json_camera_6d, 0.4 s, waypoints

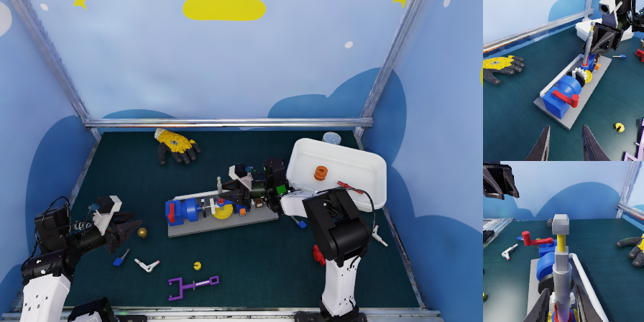R -59 97 880, -99 7 15, 4 -76 65, 25. L -296 161 754, 65 -27 71, 71 55 -45, 33. Camera 883, 0 -64 -77
{"right": {"position": [-0.059, 0.097, 0.880], "rotation": [-0.160, -0.644, -0.748, 0.045, -0.762, 0.646], "gripper": 0.025}, "left": {"position": [-0.296, 0.161, 0.754], "rotation": [0.269, -0.792, -0.549, 0.708, 0.549, -0.445], "gripper": 0.033}}

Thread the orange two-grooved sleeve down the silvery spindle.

{"right": {"position": [-0.015, 0.092, 0.875], "rotation": [-0.162, -0.649, -0.743, 0.054, -0.758, 0.650], "gripper": 0.026}, "left": {"position": [-0.295, 0.161, 0.754], "rotation": [0.269, -0.792, -0.549, 0.708, 0.549, -0.445], "gripper": 0.033}}
